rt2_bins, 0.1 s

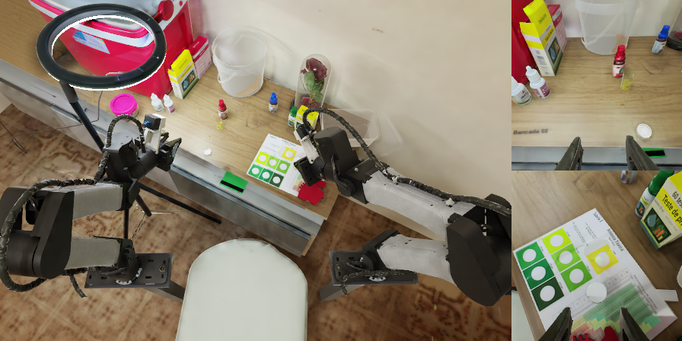R 267 -146 78, 58 35 -74, 52 -86 0, 43. L 334 215 95, 82 -43 -38, -46 -89 1, 39. Camera -147 -20 827, 46 1 -89, -1 -100 -1

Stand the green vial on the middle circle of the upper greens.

0 132 131 119 123 136 128 136 128 128 128 128 128 128 150
